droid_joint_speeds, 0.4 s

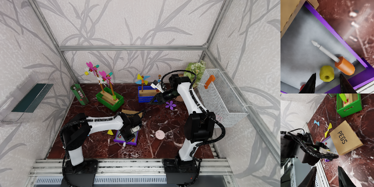R joints 6 100 96 -84 -55 -35, 308 -138 269, -5 81 -58, 64 -42 -65, 37. L joints -58 107 68 -51 0 -4, 171 25 37, -1 -1 -100, -82 -58 1, 38. Camera -134 -61 878, 65 0 -76, -1 -100 0

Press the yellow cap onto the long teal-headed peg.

[0.00, 0.00, 0.00, 0.00, 0.00, 0.00, 0.59, 0.00, 0.04, 0.00, 0.02, -0.01, 0.00, 0.58]
